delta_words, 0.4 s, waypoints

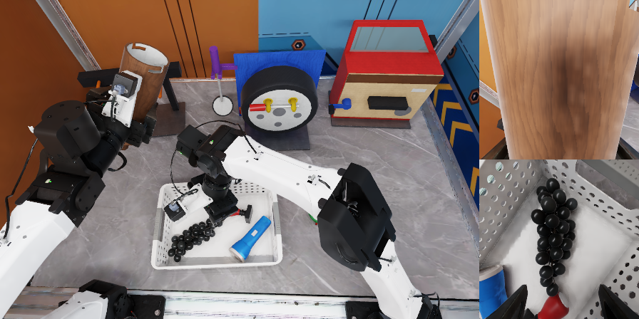R -115 638 228, -31 92 -23, -60 0 80, 74. L -243 416 396, 16 21 96, 86 44 -24, 83. Camera 720, -5 86 50, 100 6 0

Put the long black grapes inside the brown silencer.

R right 3 up 6 near 6 tipnear 3 ccw 1 tipleft 1 L right 0 close 41
